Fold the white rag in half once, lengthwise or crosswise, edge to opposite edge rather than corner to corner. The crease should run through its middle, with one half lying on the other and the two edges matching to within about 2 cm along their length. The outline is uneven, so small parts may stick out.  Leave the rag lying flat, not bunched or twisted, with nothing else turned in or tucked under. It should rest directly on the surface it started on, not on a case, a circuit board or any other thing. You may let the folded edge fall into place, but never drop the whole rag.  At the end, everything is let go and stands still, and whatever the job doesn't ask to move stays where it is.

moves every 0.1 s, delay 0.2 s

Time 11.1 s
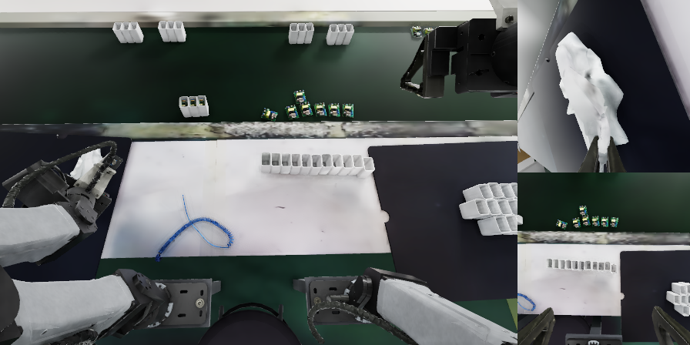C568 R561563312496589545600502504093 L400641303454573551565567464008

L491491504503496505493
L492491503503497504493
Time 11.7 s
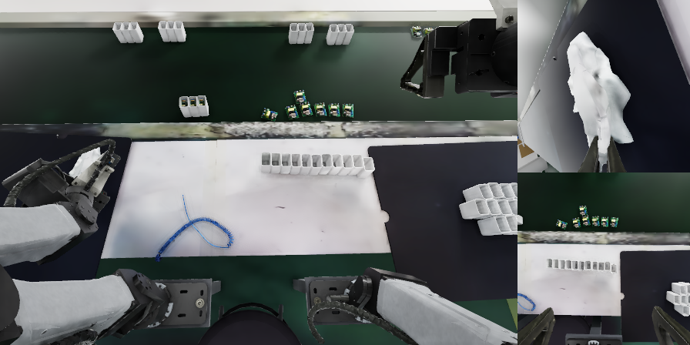C568 R561563312496589545600502504093 L398639303451570552564569467008

hold
hold
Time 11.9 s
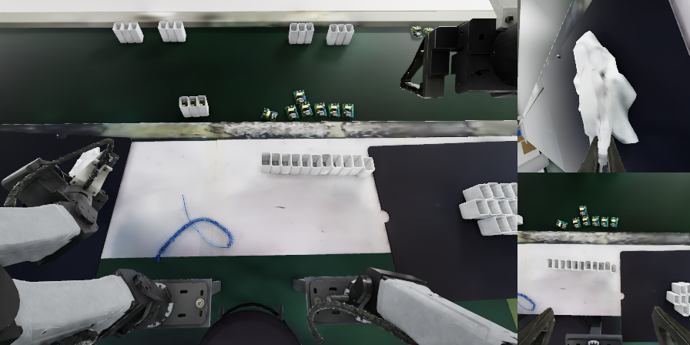C568 R561563312496589545600502504093 L397639303449569552563571468008

hold
hold
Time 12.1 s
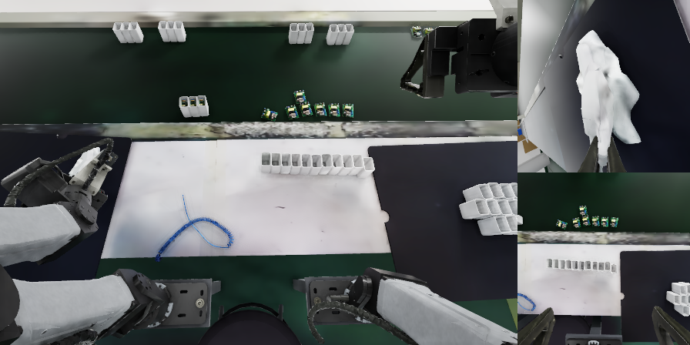C568 R561563312496589545600502504093 L397638304449568552563571468008

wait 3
L501501500500500499517
L501500500500500499517
L501500500500500499513
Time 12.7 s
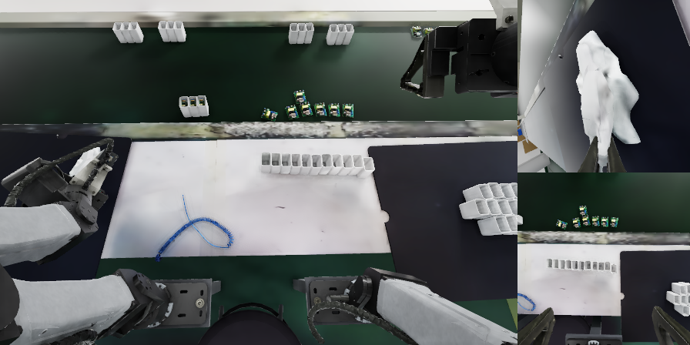C568 R561563312496589545600502504093 L397639304449569552563571468010

hold
hold
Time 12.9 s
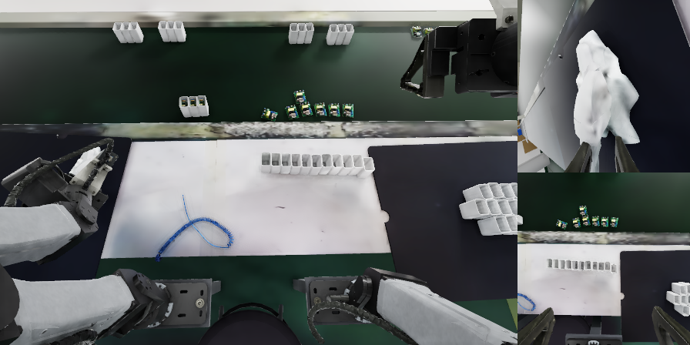C568 R561563312496589545600502504093 L397639304449569552563571468024

hold
L508496496
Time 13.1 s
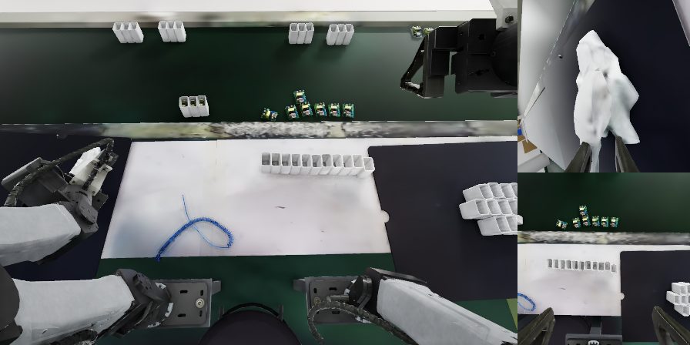C568 R561563312496589545600502504093 L397639304449569552563571468024

L515492493
L520481490497500494507
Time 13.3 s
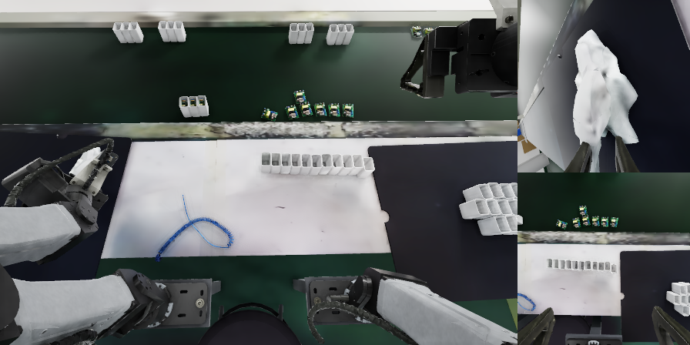C568 R561563312496589545600502504093 L397639303449569551564570468024

L521472488494499488507
L516462489490499482516
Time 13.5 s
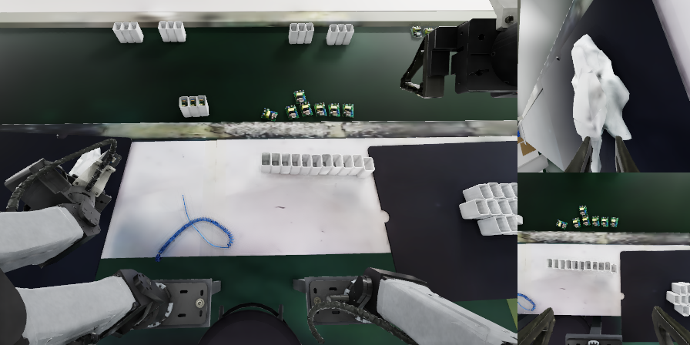C568 R561563312496589545600502504093 L400638303451569552564570467025

L515459489488499478513
L513465488484500474519
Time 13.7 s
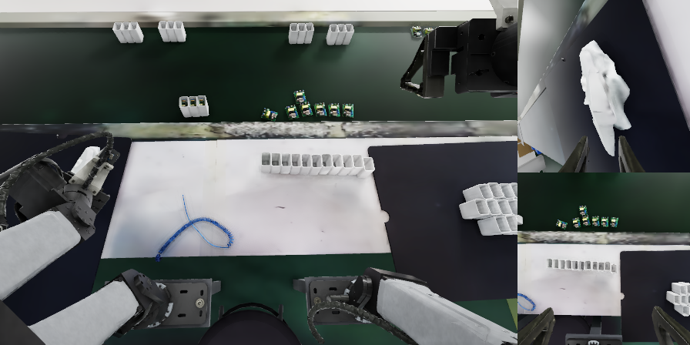C568 R561563312496589545600502504093 L402631302452571552566568468033

L512471485482500472512
L513487484485501477506
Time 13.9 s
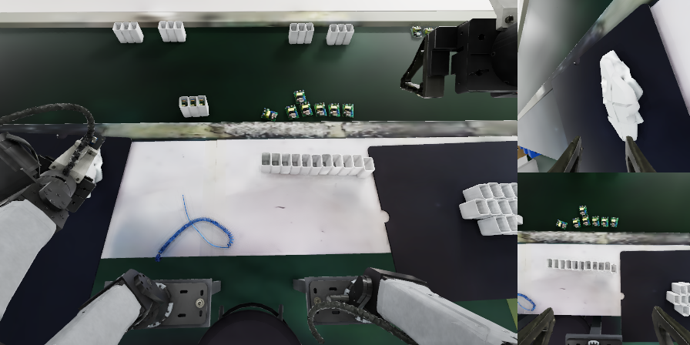C568 R561563312496589545600502504093 L402621304458575551570563466045

L515502484489501483500
L517512484492501489500
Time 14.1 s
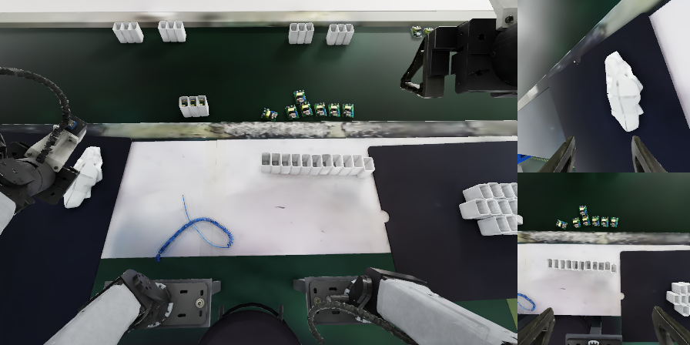C568 R561563312496589545600502504093 L401614304465582546576553464053

L511508490495501493500
L506504495498501496500
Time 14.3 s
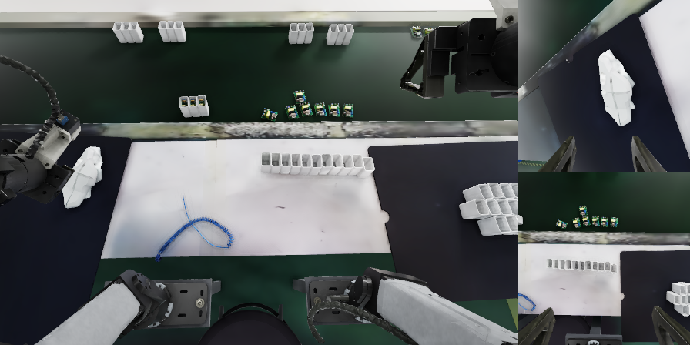C568 R561563312496589545600502504093 L403614302471586542580546461053

L504502497499501497500
L501501498
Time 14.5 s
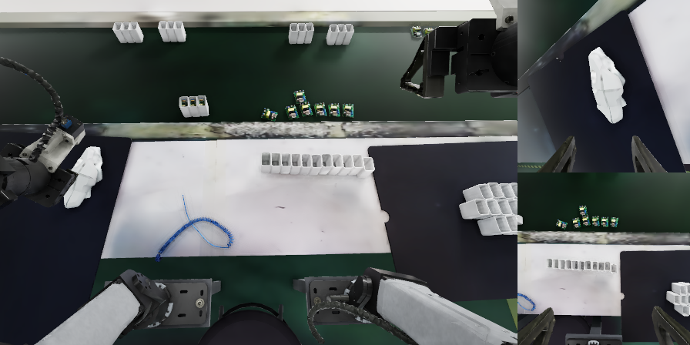C568 R561563312496589545600502504093 L404615301474588540581542460053

hold
hold
